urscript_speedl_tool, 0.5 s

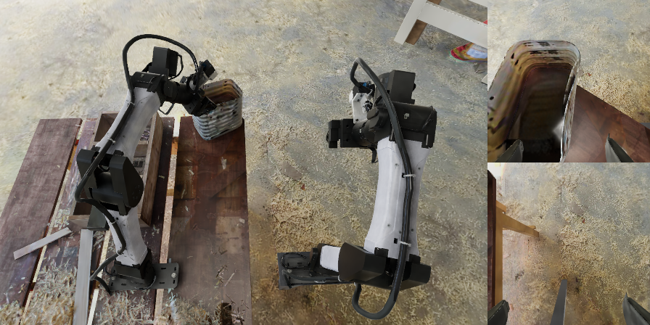R 266 565 379, -2 88 48, 100 1 2, 92. L -113 649 575, 58 70 42, 57 1 -82, 63. Camera 866, 0 88 47, 100 0 0

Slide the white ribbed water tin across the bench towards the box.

speedl(in_tool([0.000, 0.000, 0.000, 0.00, 0.00, 0.00]), a=5) # right
rq_move(0) # right
speedl(in_tool([0.006, -0.002, 0.022, 0.00, -0.01, -0.01]), a=5) # left
rq_move(83) # left
